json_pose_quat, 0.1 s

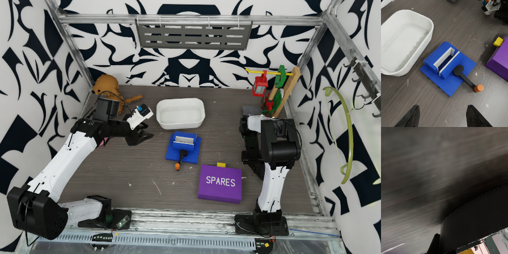R 225 -315 23, -50 -26 -83, -7 -94 34, 6. L 280 143 235, 39 -65 -66, -85 -52 1, 50. Camera -169 -36 925, 56 2 -82, 4 -100 0
{"right": {"position": [0.225, -0.315, 0.023], "rotation": [0.156, 0.953, -0.076, -0.247], "gripper": 0.006}, "left": {"position": [0.280, 0.143, 0.235], "rotation": [0.208, 0.796, -0.441, 0.359], "gripper": 0.050}}

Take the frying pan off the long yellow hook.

{"right": {"position": [0.225, -0.319, 0.020], "rotation": [0.160, 0.953, -0.075, -0.247], "gripper": 0.000}}
